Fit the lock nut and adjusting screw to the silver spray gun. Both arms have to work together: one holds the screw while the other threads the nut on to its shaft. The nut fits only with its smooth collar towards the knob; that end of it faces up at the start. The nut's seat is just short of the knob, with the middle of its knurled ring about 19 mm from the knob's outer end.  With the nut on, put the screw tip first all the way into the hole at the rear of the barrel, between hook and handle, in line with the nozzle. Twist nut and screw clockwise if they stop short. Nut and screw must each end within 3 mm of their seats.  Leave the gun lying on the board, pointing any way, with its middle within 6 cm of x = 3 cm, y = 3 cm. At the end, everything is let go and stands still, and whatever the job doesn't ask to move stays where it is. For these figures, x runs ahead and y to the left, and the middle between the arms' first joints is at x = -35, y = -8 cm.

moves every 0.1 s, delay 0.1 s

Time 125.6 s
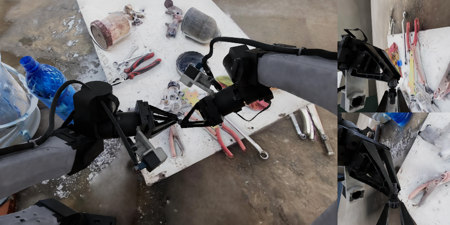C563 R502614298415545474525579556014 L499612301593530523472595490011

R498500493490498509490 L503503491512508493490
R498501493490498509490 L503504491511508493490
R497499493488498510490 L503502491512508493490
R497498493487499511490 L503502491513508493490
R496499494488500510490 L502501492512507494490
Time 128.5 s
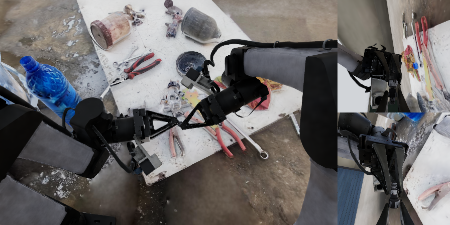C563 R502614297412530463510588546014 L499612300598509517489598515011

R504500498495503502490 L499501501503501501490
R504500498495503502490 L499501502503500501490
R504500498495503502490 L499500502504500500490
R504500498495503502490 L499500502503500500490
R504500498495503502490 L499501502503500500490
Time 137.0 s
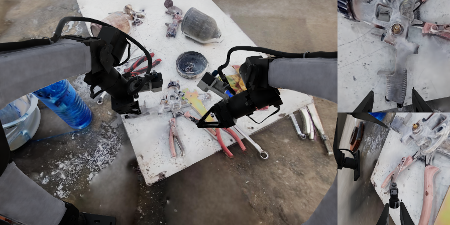C563 R513628304418554483535572560014 L470632323529596505518500402054

L494512496498501504500
L494511496498501504500
L494510496498501504500
L495510496498501504500
L495510496498501504500
L495510496498501504500
L495510496498501504500
L495510496498501504500
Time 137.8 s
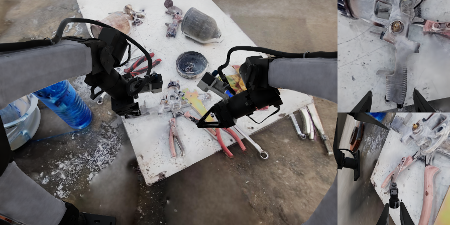C563 R513628304418554483535572560014 L469633323528596505518500402056

L496509496498501503500
L497506497
L499502499
hold
hold
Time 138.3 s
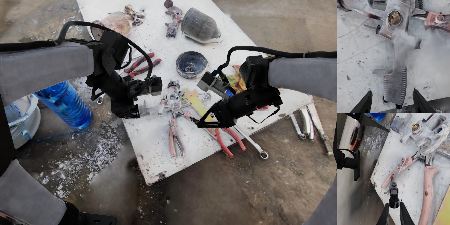C563 R513628304418554483535572561014 L468635322525597503517499402056

L500503499
L500506499
L500509498
L499511497
L499510498
L500509498
L500509498
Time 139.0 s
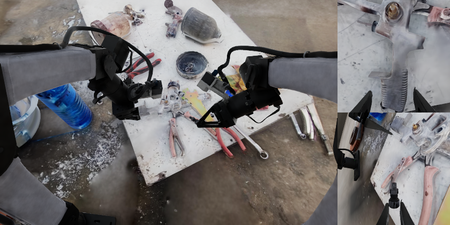C563 R513628304418554483535572561014 L468638322525597503517499401056

L500508498
L499507498
L500504499
L500503499
hold
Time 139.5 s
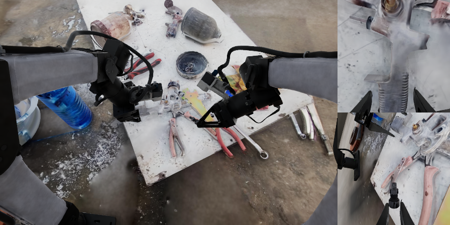C563 R513628304418554483535572561014 L468641322525597503517499401056

hold
hold
hold
L500501500500500500460
L500500500500500500460
L500500500500500500465
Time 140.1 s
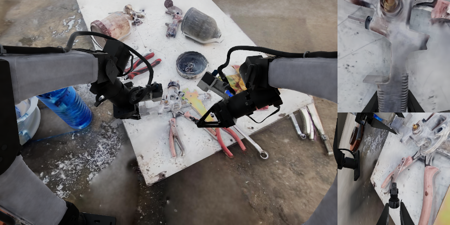C563 R513628304418554483535572561014 L468641321525597503517499401035

L499500500500500500466
L499500500500500500466
L499500500500500500466
L499497500
L499493500
L500490500
L500487501
L500486503
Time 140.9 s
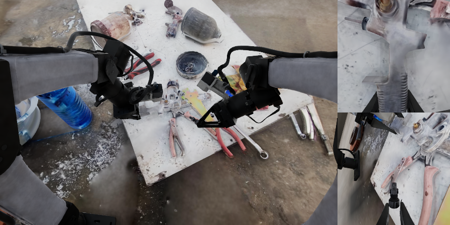C563 R513628304418554483535572561014 L468641321525597502517498401035

L501484504
L501485505
L501485506
L501485506
L501485506
L501485506
L501485507503500499490
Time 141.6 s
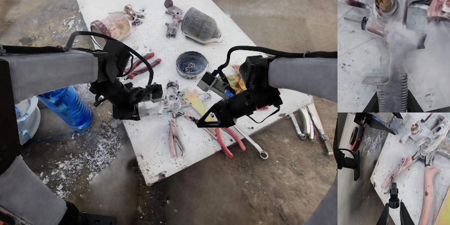C563 R513628304418554483535572561014 L467640320524597500517496401035

L502486508504500499490
L502488509504500498490
L503488509504500498490
L503488509504500498490
L503488509504500498490
L503488509504500498490
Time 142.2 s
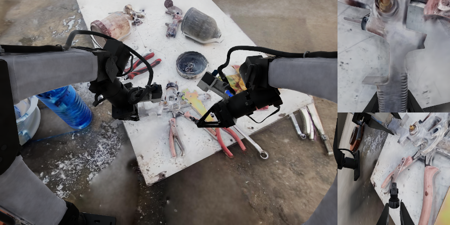C563 R513628304418554483535572561014 L467640320524597499516495401035

L503488509504499498490
L503488509504499498490
L503488509504499498490
L503488509505499498490
L503481509505499498490
L503473508504499498490
L505465506505494499490
L508460505508488498490
L512463504510480498490
L513469500509475498490
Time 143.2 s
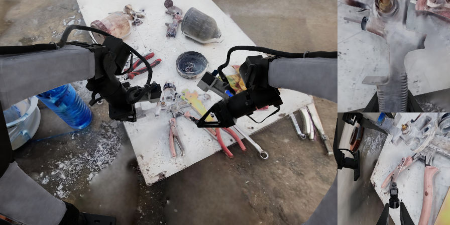C563 R513628304418554483535572561014 L466633317519598502523497403035

L511481492506472499490
L508490488504471500490
L507492489505470500490
L506490491506469500490
R495500503501500499490 L506488492507468500490
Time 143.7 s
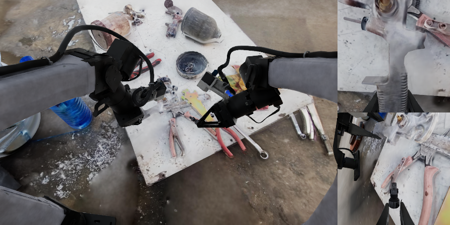C563 R513628304418554483535572561014 L469631311512599510550503414035

R489500507503500498490 L506488493507467500490
R481499513505500496490 L505489493508467500490
R474498516505500494490 L504490493508467500490
R471497516504501494490 L502490494508469501490
R474498514503502494490 L501490496508471501490
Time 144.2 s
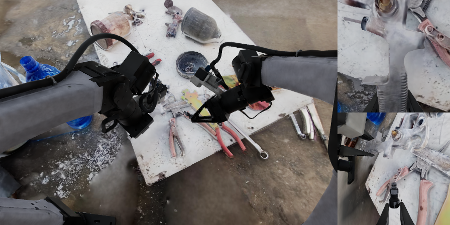C563 R507628310420558488536564567014 L472630304503599515575508434035

R480499511501502495490 L500490498508474501490
R487500506499502496490 L498491502507481500490
R488501506499502497490 L498491503507484500490
R488503506499501497490 L498491503507486500490
R487503506 L499491502507487501490
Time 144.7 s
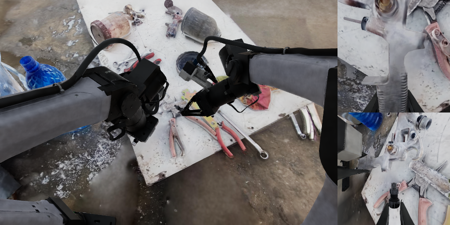C563 R502627314422561490540562568014 L473630302497599516586511451035

R487503505 L498491503507488501490
R490503503 L498490505508490501490
R490502503 L498490505508490500490
R489502504 L498490505508490501490
R489502504 L498491505507491501490
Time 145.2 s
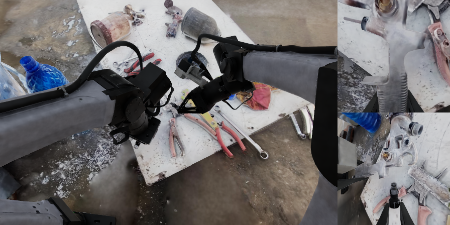C563 R500627316422562490541561568014 L473630300495598517590512458035

R490503502 L498491506507492501490
R492503501 L498491507507493500490
R493502501 L498491508507494500490
R494502500 L498491508507495500490
R494502500 L498491508507496500490
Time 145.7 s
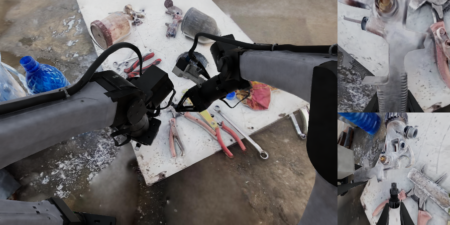C563 R499627317422562490541562567014 L473630299493598517592512463035

R494503499 L498491508507497501490
R494503499 L498491508507497501490
R494503499 L497491509507497501490
R494503499 L497491509507497500490
R495503499 L497491509507497500490
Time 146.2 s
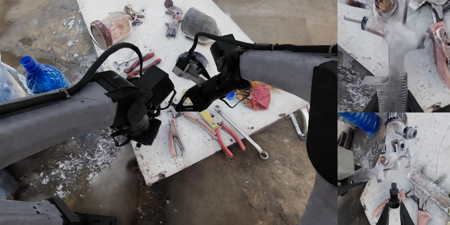C563 R499627317422562490541561568014 L474630299493598517592513462035

R496502499 L497491509507497500490
R498501500 L497491509507497500490
L497491509507497500490
L497491509507497500490
L497491509507497500490
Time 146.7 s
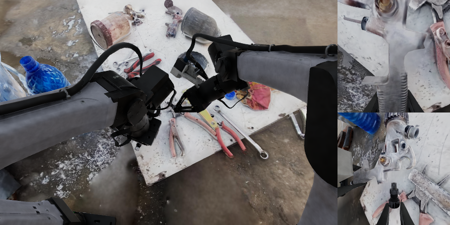C563 R498628317423562490541562567014 L473630299493598518592513463035

L497492508506497500490
L498495506504497501490
L499498503502498501490
L500499502
L500499502
